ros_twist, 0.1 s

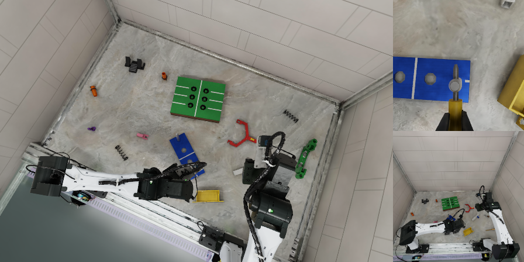R 295 -260 268, 54 19 -82, -33 94 -1, 46. L 180 -69 107, 46 -29 -84, -59 -81 -4, 11. Camera 128 -128 1012, 24 10 -97, 40 -92 0

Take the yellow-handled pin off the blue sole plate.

right_twist: {linear: {x: 0.000, y: 0.000, z: 0.000}, angular: {x: 0.00, y: 0.00, z: 0.00}}
right_gripper: {position: 0.045}
left_twist: {linear: {x: -0.026, y: 0.049, z: -0.034}, angular: {x: 0.12, y: 0.01, z: -0.01}}
left_gripper: {position: 0.000}
